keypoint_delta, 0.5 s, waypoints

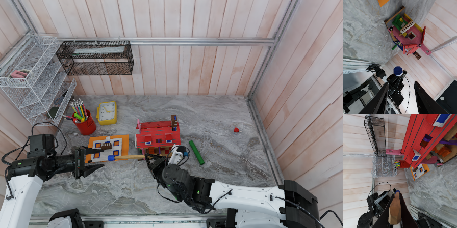R -83 639 320, -63 23 74, 18 97 -14, 9. L -264 641 316, 80 45 40, -1 -65 76, 52. Camera 877, 0 77 64, 100 0 0

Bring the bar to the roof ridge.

R500500500502509499498491501 L511515501500493505511490491
